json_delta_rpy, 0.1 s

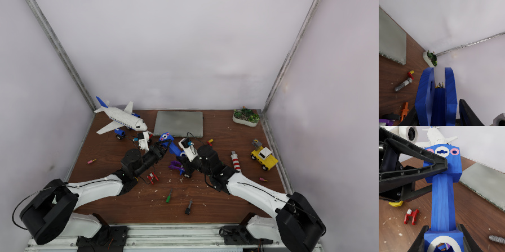R 283 -25 192, 59 69 -41, 75 -67 -5, 36. L 330 36 218, 75 -66 -5, -20 -30 93, 46. Camera -120 -53 896, 63 -1 -78, -1 -100 1

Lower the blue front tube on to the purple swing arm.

{"right": {"position": {"x": 0.2, "y": -0.1, "z": -0.5}, "grip": 0.22}, "left": {"position": {"x": -6.6, "y": 6.6, "z": -3.7}, "rotation": {"roll": 0.8, "pitch": 0.4, "yaw": 0.5}}}
